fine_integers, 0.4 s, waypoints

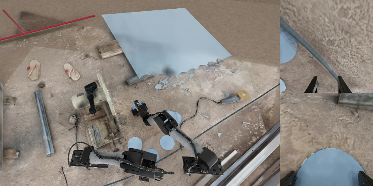R 486 82 19, 76 41 -51, 54 -83 13, 93. L -38 0 71, 0 2 -100, -99 12 0, 31. Camera -111 44 1224, 52 1 -85, 5 -100 2
48560,8189,1903,-24542,-8216,-14541,9320,-3808,30,7121,-20779,23389,194,3109

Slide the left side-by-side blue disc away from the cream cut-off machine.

48455,5008,-546,-25651,-8680,-13766,9320,-3872,-70,7196,-20779,23428,159,3176
